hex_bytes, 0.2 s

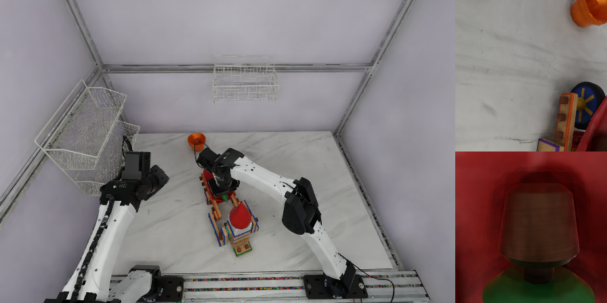R -17 775 448, -6 98 16, 92 -1 39, 41. L -233 647 421, 3 77 64, 73 -46 52, 28. Camera 878, 0 76 65, 100 0 0

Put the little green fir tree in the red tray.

800800800800800800A14800800800800800800B3D
